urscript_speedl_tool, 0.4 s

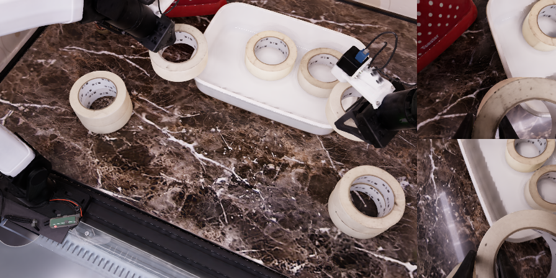R 239 571 327, -43 83 35, 70 6 72, 23. L -91 591 532, 34 85 41, 75 2 -66, 25. Camera 717, 0 89 45, 100 0 0

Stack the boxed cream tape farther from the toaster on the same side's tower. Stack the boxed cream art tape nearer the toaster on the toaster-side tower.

speedl(in_tool([-0.072, -0.066, -0.029, 0.00, 0.01, 0.00]), a=5) # right
rq_move(255) # right
speedl(in_tool([-0.094, -0.055, -0.055, -0.01, 0.01, 0.00]), a=5) # left
rq_move(255) # left
